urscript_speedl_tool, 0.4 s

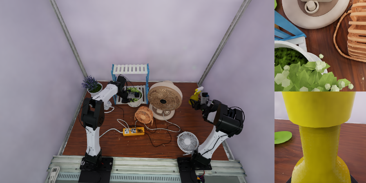R 458 788 576, -32 26 91, 95 11 30, 57. L -39 755 542, 60 80 6, -17 20 -96, 5. Camera 883, -1 76 65, 100 1 0

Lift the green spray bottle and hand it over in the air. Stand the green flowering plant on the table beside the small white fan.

speedl(in_tool([0.062, -0.079, -0.144, 0.11, -0.03, 0.00]), a=5) # right
rq_move(207) # right
speedl(in_tool([0.028, 0.075, -0.123, 0.14, -0.06, -0.23]), a=5) # left
rq_move(255) # left
